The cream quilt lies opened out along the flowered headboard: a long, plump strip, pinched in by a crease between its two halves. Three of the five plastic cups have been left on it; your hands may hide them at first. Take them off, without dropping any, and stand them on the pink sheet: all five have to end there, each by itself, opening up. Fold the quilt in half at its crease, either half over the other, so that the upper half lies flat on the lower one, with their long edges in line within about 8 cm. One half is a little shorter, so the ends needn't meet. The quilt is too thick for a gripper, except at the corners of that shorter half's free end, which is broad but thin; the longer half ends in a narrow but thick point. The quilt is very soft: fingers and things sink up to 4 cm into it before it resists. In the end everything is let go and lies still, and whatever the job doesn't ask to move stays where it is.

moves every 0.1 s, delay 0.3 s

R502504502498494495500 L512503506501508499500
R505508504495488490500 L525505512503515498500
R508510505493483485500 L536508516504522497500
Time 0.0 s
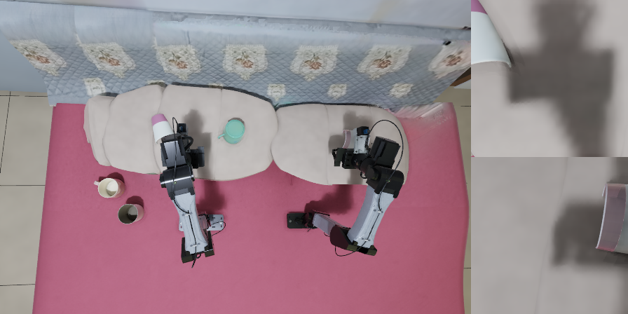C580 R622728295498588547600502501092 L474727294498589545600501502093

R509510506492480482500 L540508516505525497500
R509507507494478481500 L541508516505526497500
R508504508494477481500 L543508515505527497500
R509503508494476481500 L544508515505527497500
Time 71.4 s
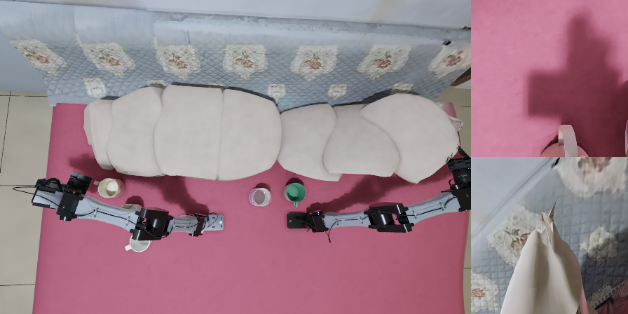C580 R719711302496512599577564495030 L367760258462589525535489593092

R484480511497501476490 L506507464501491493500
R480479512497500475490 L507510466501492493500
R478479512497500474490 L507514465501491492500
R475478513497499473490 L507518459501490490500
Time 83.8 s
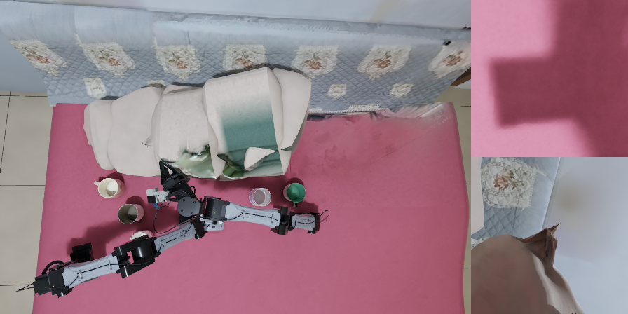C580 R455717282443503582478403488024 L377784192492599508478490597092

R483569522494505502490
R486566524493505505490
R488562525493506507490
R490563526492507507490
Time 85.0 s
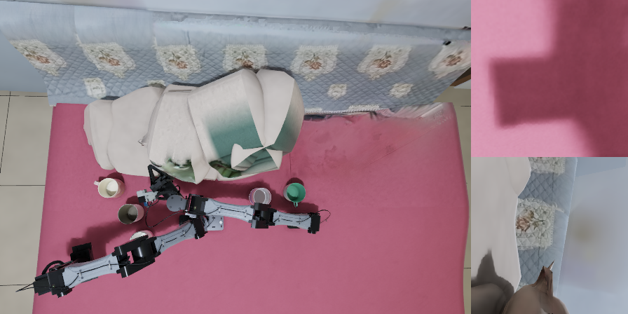C580 R437749282436499577483403485000 L377784192492599508478490597092

R513525527491511506540
R512525525492510505540
R510527521493508503524
R509531521494508500509
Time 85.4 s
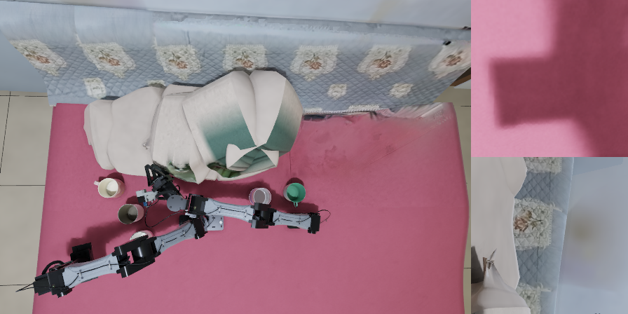C580 R438747283437497578487402486069 L377784192492599508478490597092

R508533520495508498500
R508533519495507497500
R508533519496507497500
R507533519496507496500
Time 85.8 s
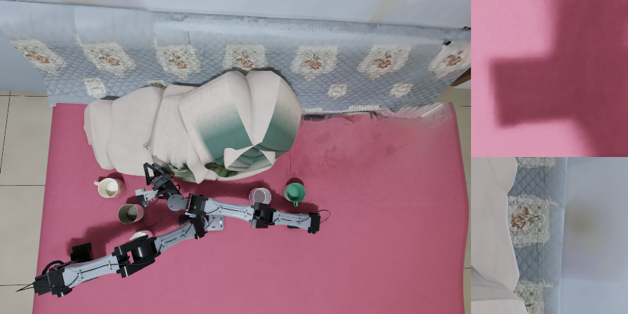C580 R438745283438495579493401489091 L377784192492599508478490597092

R500533510496500496500
R493533501496492496500
R487533490496484495500
R482529481497478495500
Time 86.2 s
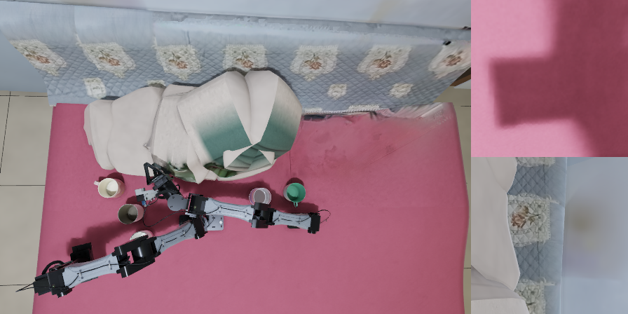C580 R438745283439495579494401489091 L377784192492599508478490597092

R482522474497474496500
R483510469497472498500
R485492461496469500500
R486485454496466501500
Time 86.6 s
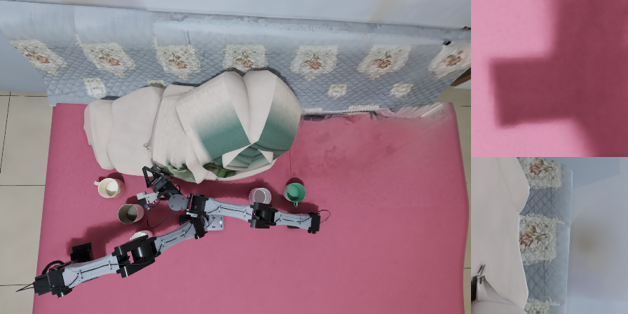C580 R435753279428499569490401488091 L377784192492599508478490597092

R489461454495469502500
R493436456495473503500
R498433465496481506500
R501426473498487512500
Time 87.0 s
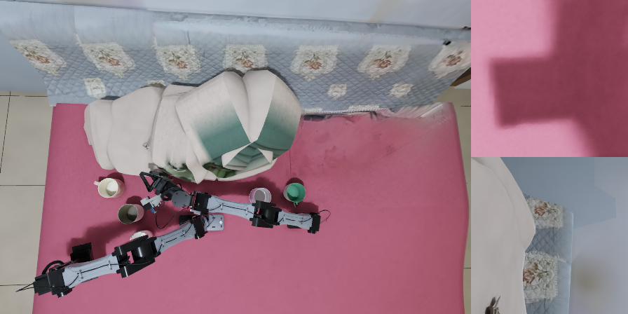C580 R431755273413504550488402487092 L377784192492599508478490597092

R504433479498491512500
R504446483498493510500
R504455484497494508500
R504457485497495508500
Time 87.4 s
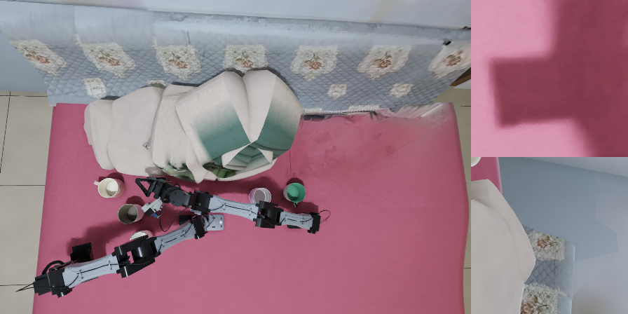C580 R430750268408507539487402488092 L377784192492599508478490597092

R505458488498496508500
R504465492499497507500
R502480494500498504500
R499497496
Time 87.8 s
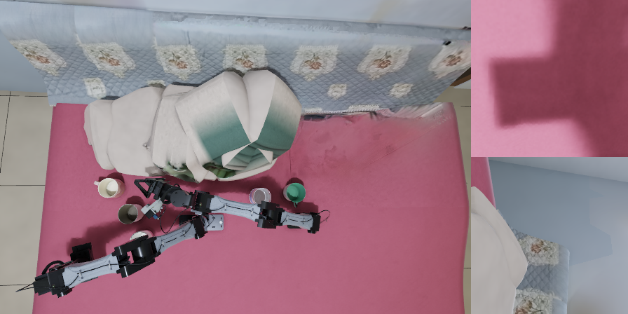C580 R430743267407505536491401489092 L377784192492599508478490597092

R498509498
R497511498
R497511498
R497511499
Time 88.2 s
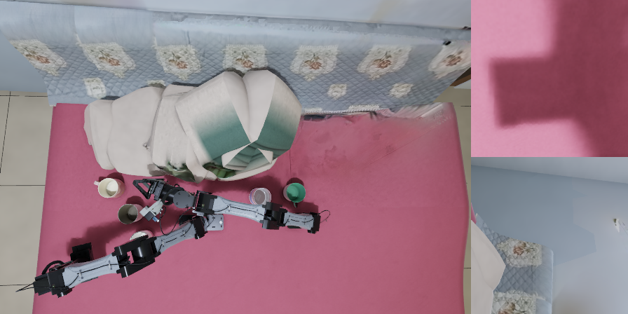C580 R431735266406500535496401489092 L377784192492599508478490597092

R497511498
R498510499
R498510499
R498510500
R498510501
R498510501
R498510501
